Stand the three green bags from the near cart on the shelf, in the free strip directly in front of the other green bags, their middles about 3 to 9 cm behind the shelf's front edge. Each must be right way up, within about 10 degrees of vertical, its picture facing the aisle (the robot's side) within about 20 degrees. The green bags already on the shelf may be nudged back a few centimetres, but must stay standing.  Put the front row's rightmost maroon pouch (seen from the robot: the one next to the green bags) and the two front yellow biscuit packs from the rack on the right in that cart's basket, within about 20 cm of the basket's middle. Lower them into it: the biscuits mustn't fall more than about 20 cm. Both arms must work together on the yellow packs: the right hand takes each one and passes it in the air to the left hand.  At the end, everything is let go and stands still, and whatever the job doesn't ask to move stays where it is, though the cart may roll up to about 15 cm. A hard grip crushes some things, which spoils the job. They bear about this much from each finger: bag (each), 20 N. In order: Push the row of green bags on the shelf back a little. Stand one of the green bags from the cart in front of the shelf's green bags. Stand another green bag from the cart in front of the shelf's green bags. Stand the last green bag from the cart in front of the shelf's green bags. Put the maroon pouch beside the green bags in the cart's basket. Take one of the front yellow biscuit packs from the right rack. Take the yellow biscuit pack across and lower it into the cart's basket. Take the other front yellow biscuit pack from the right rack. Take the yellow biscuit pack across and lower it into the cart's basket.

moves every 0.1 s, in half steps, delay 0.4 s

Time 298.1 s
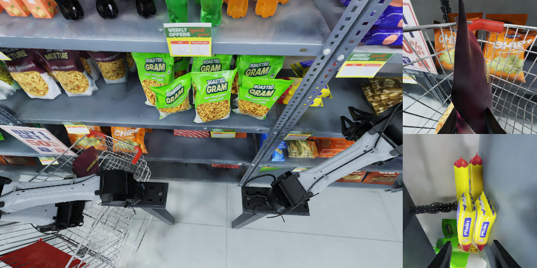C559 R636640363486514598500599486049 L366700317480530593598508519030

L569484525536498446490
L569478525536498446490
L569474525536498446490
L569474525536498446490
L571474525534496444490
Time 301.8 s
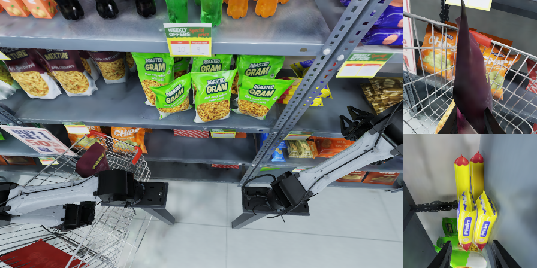C559 R635640363485513598500599487048 L374702320483514598596480520029

L499504486492502500508
L501508474488502501500
L504510464486500497500
L508512456486498497500
L514514457488496495500
L518514461490496490500
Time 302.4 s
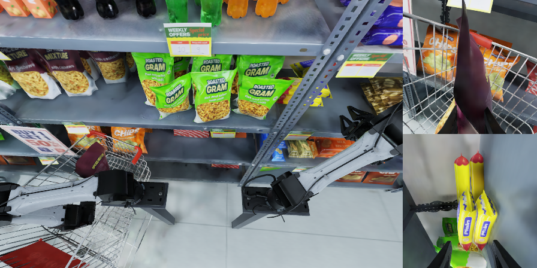C559 R635640363485513598500599487048 L374701319483513598596479520030

L521514471491498488500
L519514477491500488500
L515512483490504490525
L515514485490504490525
L513512477484508491534
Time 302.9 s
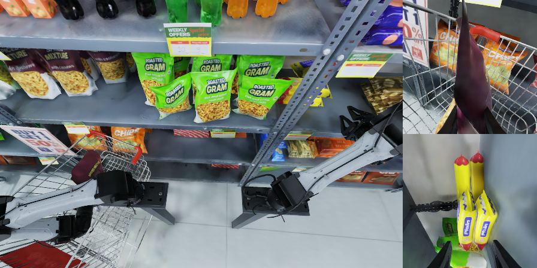C559 R635640363485513598500599487048 L372703311478519596595482526030

L511514469478510491520
L510508460469514489516
L510502450463518490507
L507496444460520490509
L511494443457520488506
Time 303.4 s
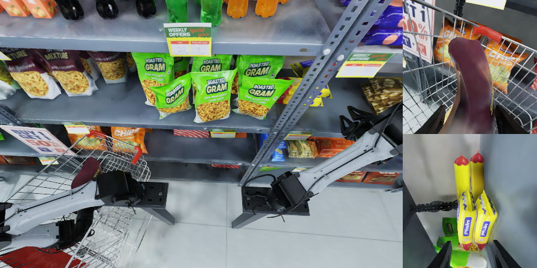C559 R635640363485513598500599487048 L373702307474520594592477530068

L520486447457520486507
L522476449459518484505
L522458447457516484505
L522446445457514482500
L519438443455512482505
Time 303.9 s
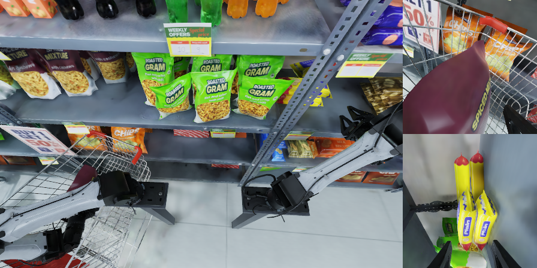C559 R635640363485513598500599487048 L370700298477535591593479531085

L519434443455510482500
L522462457465508482500
L523490471475508483500
L525512483483506483500
L525516487487506485500
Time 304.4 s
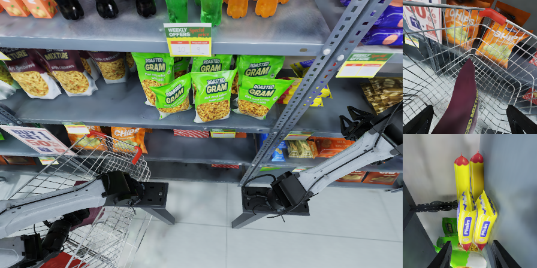C559 R635640363485513598500599487048 L370687289481552583593484532093

L521516487487506487500
L519516487487506489500
L515514487488504491500
L512510489490504492500
L508506492494502496500
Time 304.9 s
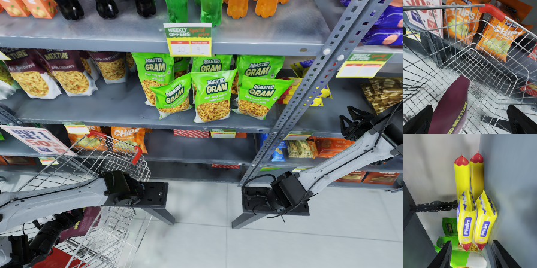C559 R635640363485513598500599487048 L371682286484559579593483532093

L504502496
hold
hold
hold
hold
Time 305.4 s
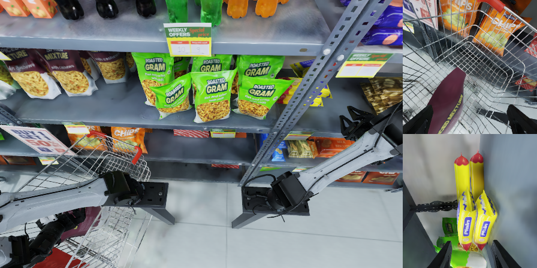C559 R635640363485513598500599487048 L373684285488564576593480531093

hold
hold
hold
L496498500
L496498500
L496498500
L496498500
L496498500
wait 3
R495504524502506500492
R490506548506514500492
R483510571508518500490
R481506577510522502494
R493494568510522500500
R505486558510522498500
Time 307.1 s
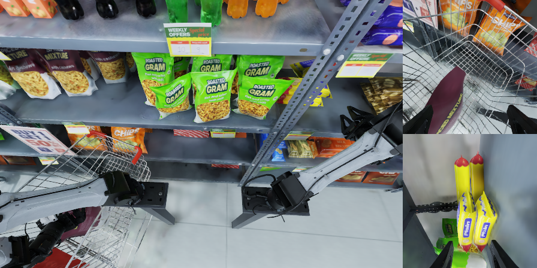C559 R635640365486513598500599487043 L373684285488564576593480531093

R508486550508516498500
R510490550506512498500
R510490548506508498500
R508490542506506498500
R506492534504506500500
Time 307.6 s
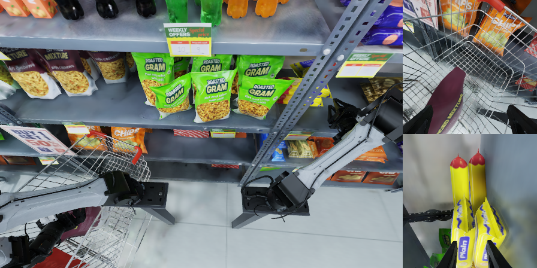C559 R630644379493511599498599489035 L373684285488564576593480531093

R503494524
R499494522
R497496520
R495496522
R495498524
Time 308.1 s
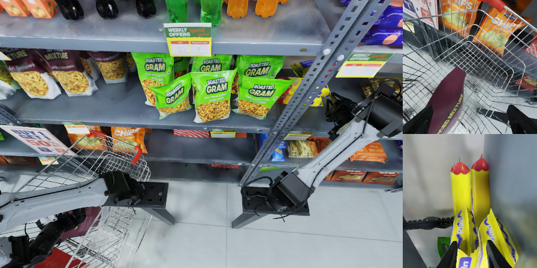C559 R631644387497510599499600490035 L373684285488564576593480531093

R493498526
R491500522
R491500514500498504465
R490500508500498504465
R492500506500498504486
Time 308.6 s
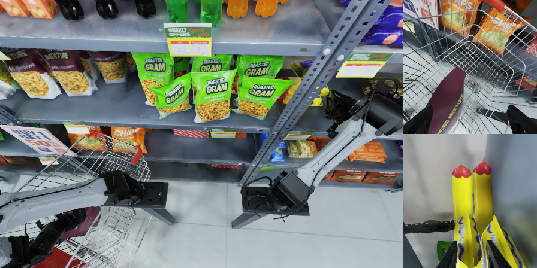C559 R632643390499509600500600491035 L373684285488564576593480531093

R494500506
R494500506
R494500504
R494500504
R496500502
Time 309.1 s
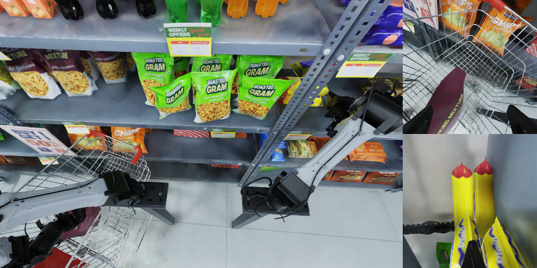C559 R632643392499509600500600491000 L373684285488564576593480531093

R496500502
hold
hold
hold
R502492498
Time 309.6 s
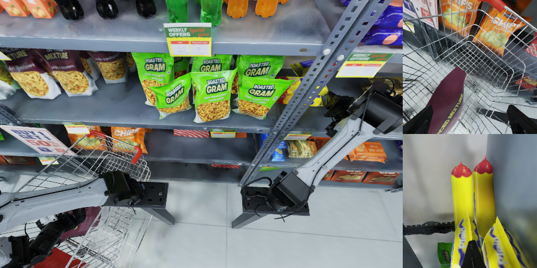C559 R631643392499509600498600491000 L373684285488564576593480531093

R506486494
R512480491
R518476489
R521472487
R521470487
R525466487
R525466487504502494500
R522466489504502494500
R516468491504500494500
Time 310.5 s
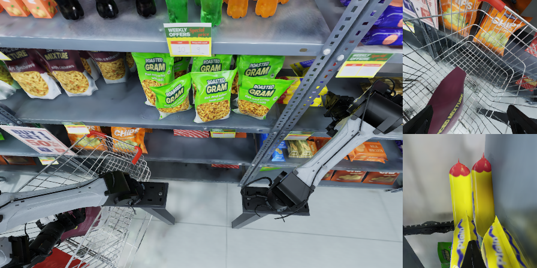C559 R631644392497510599496599490000 L373684285488564576593480531093

R516468491504502494500
R516466493504502494500
R516468491504502494500
R514468493504502492500
R510472498504502492500
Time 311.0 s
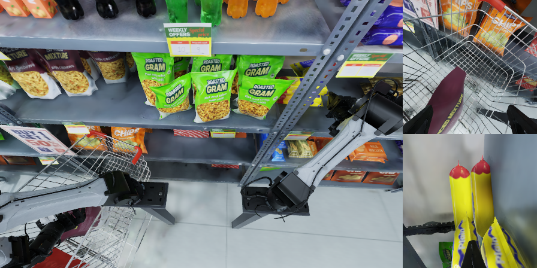C559 R633644392496510599496599490000 L373684285488564576593480531093

R504482500502500494500
R500496502
hold
R498504500
hold
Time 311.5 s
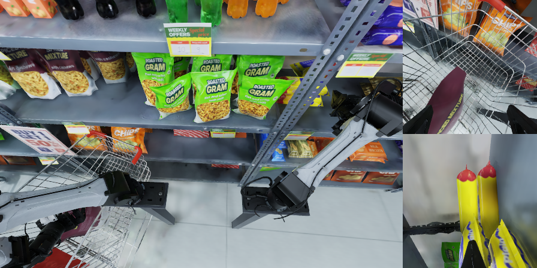C559 R635640391498509600498600491000 L373684285488564576593480531093

hold
R507506522504484502504
R514512541508468502500
R517522561510456504500
R505554562505448514500
R487570561497448520500
